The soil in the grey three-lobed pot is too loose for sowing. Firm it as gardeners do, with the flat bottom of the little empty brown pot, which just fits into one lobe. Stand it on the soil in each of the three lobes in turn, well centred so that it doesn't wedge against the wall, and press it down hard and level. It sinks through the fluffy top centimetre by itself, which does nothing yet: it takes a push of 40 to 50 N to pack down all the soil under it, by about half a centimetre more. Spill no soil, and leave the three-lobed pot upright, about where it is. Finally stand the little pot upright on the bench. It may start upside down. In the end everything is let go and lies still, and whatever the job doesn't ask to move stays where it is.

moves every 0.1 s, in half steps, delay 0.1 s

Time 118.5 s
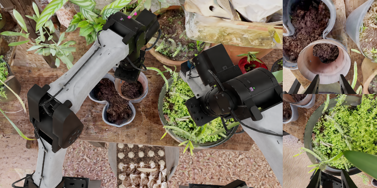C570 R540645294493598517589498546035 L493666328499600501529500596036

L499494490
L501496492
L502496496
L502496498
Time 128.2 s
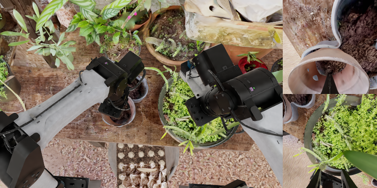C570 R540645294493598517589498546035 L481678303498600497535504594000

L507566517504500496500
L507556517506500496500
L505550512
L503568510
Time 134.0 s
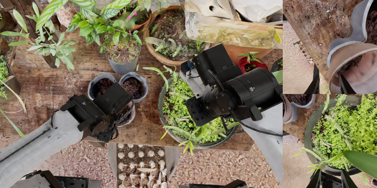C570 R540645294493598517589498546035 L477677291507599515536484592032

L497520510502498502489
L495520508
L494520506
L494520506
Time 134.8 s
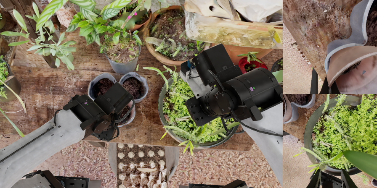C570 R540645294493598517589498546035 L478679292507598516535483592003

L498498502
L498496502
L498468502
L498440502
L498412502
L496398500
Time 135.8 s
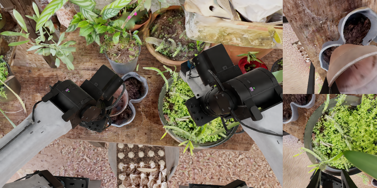C570 R540645294493598517589498546035 L470664297506598518530481593003

L376496496496514502498
L384498498496518500498
L390502503496520498498
L393506505498522496498
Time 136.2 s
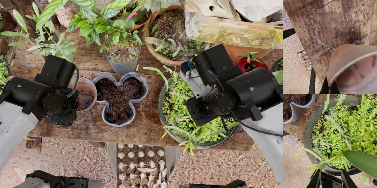C570 R540645294493598517589498546035 L447663299503599517526483595003

L424540501500524496498
L456570501502524494498
L492582503504524494498
L507572517511518493498
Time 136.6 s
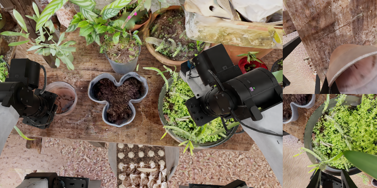C570 R540645294493598517589498546035 L432672297503599511529489595003

L510552527512512495498
L510536527512508495498
L510514525512506495498
L511502521512506495498
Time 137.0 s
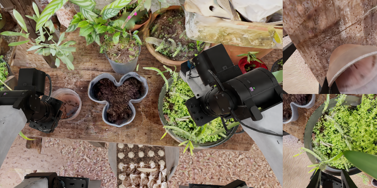C570 R540645294493598517589498546035 L432683297505599511533488594003

L509496517508504495498
L509494511506504494498
L509494509504504494498
L510494507504504494498
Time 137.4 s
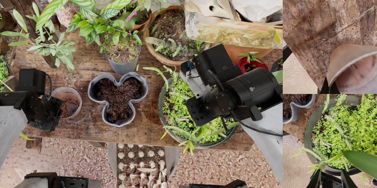C570 R540645294493598517589498546035 L432683299505599514534485593003

L508494505504504496498
L506494504
L504496502
L502496502
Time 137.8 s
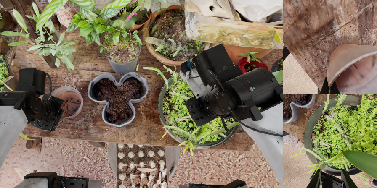C570 R540645294493598517589498546035 L433683299507599515535484592003

L502496502
hold
hold
hold
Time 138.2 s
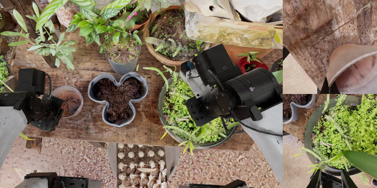C570 R540645294493598517589498546035 L433683299507599515535483592003

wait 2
L498512500
L498526500
L498526498498498500534
L500518498498500500534
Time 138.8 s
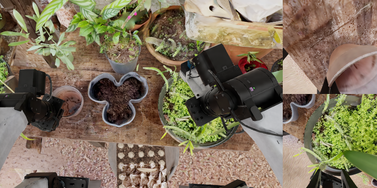C570 R540645294493598517589498546035 L433684299507598516535482592008

L500510502498500500523
L500510498
L500510496
L500510494
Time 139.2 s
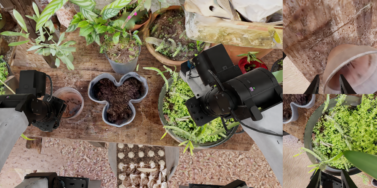C570 R540645294493598517589498546035 L433684300507598517535481592036

L500504494
L500498496
L499458492
L497422488
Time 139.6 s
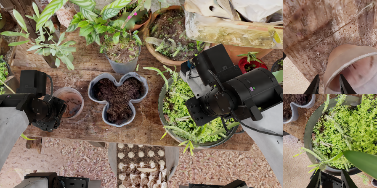C570 R540645294493598517589498546035 L433685300507598516535483592036

L495380486
L493360480
L494402472
L496454466490500499500
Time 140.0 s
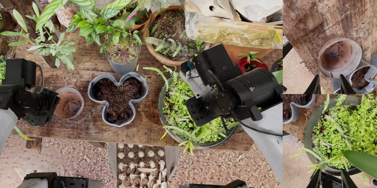C570 R540645294493598517589498546035 L432668302507598521535478591036

L498492466488500499500
L499496478492500499500
L499494486
L499494492
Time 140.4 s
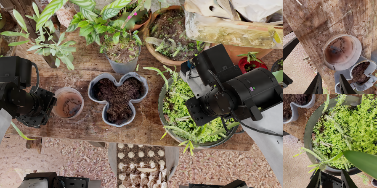C570 R540645294493598517589498546035 L432665298507598517535482592036

L498494494
L498492498
L500494502
L500494502
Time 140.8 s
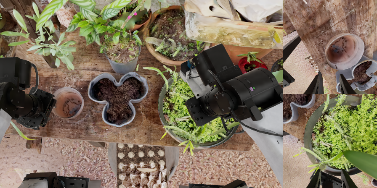C570 R540645294493598517589498546035 L432665297507599515535483592036

L500496504
L500496504
L500498504
hold
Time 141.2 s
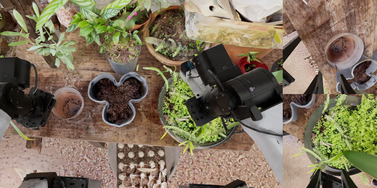C570 R540645294493598517589498546035 L432664297507598516535483592036

hold
hold
hold
hold
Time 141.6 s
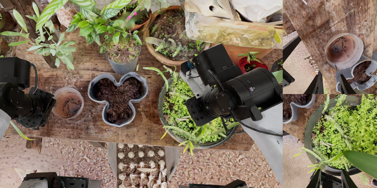C570 R540645294493598517589498546035 L432664297507598516535483592036

hold
hold
hold
hold
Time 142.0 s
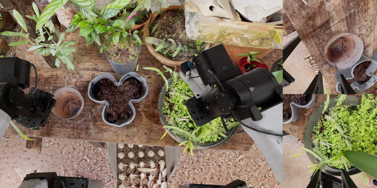C570 R540645294493598517589498546035 L432664297507598516535483592036

hold
hold
hold
hold
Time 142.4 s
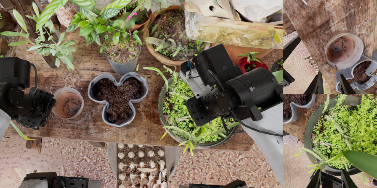C570 R540645294493598517589498546035 L432664297507598516535483592036

done
